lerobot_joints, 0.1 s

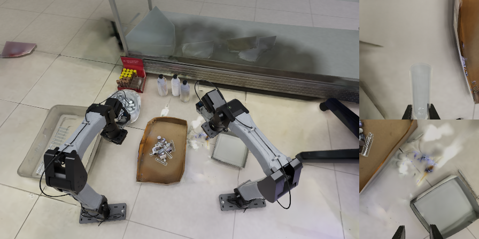R joints 26 81 83 -76 2 -7, 263 -190 225, 27 9 -96, 53 -85 7, 27. L joints -15 97 80 -74 0 13, 288 230 133, -2 1 -100, -47 -88 0, 16. Camera -143 -40 989, 52 -2 -85, -8 -100 -2
{"right_j1.pos": 25.7, "right_j2.pos": 80.8, "right_j3.pos": 83.3, "right_j4.pos": -76.1, "right_j5.pos": 2.0, "right_j6.pos": -7.0, "right_grip.pos": 29, "left_j1.pos": -15.5, "left_j2.pos": 97.1, "left_j3.pos": 80.2, "left_j4.pos": -74.5, "left_j5.pos": 0.1, "left_j6.pos": 12.5, "left_grip.pos": 17}

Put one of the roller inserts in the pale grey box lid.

{"right_j1.pos": 30.1, "right_j2.pos": 83.7, "right_j3.pos": 82.9, "right_j4.pos": -74.2, "right_j5.pos": 3.0, "right_j6.pos": -6.7, "right_grip.pos": 28, "left_j1.pos": -10.6, "left_j2.pos": 96.6, "left_j3.pos": 80.2, "left_j4.pos": -74.4, "left_j5.pos": 0.0, "left_j6.pos": 17.6, "left_grip.pos": 10}
